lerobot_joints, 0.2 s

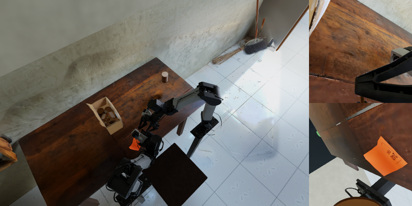R joints 47 94 49 5 -32 87, 225 54 109, 6 83 -56, -42 -49 -77, 70. L joints -71 80 19 30 -50 -59, 222 65 109, 90 -28 -32, -6 -84 54, 2. Camera -175 300 1147, 41 -35 -84, -65 -76 0
{"right_j1.pos": 46.5, "right_j2.pos": 94.4, "right_j3.pos": 48.6, "right_j4.pos": 4.7, "right_j5.pos": -31.9, "right_j6.pos": 87.3, "right_grip.pos": 74, "left_j1.pos": -70.7, "left_j2.pos": 79.6, "left_j3.pos": 19.4, "left_j4.pos": 29.9, "left_j5.pos": -49.9, "left_j6.pos": -59.0, "left_grip.pos": 2}

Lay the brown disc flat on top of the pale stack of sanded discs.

{"right_j1.pos": 46.8, "right_j2.pos": 94.4, "right_j3.pos": 48.7, "right_j4.pos": 5.2, "right_j5.pos": -31.5, "right_j6.pos": 87.6, "right_grip.pos": 74, "left_j1.pos": -70.7, "left_j2.pos": 79.6, "left_j3.pos": 19.4, "left_j4.pos": 29.9, "left_j5.pos": -49.9, "left_j6.pos": -59.0, "left_grip.pos": 0}
